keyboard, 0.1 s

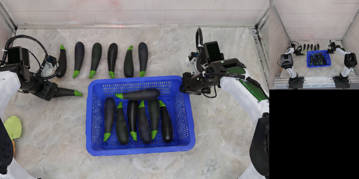R 178 783 378, -37 91 19, -93 -37 -5, 13. L -331 811 392, 15 95 28, -89 0 46, 64. Camera 883, 0 90 43, 100 0 0

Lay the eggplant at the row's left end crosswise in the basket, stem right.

R> x6 L> e11
